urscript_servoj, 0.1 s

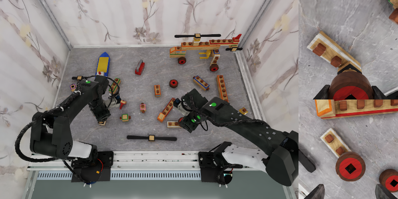R joints 42 66 44 -53 -3 -10, 168 -154 92, 16 20 -97, 77 -63 0, 69. L joints -14 84 53 -66 -3 42, 203 274 72, -8 9 -99, -81 -58 1, 51. Camera -127 9 879, 47 2 -88, 1 -100 -2
servoj([0.7345, 1.1559, 0.7669, -0.9165, -0.0509, -0.1757]) # right
rq_move(72) # right
servoj([-0.2423, 1.4586, 0.9249, -1.1467, -0.0588, 0.7379]) # left
rq_move(120) # left

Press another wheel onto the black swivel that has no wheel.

rq_move(70) # right
servoj([-0.2334, 1.4569, 0.9006, -1.1222, -0.0589, 0.7460]) # left
rq_move(228) # left
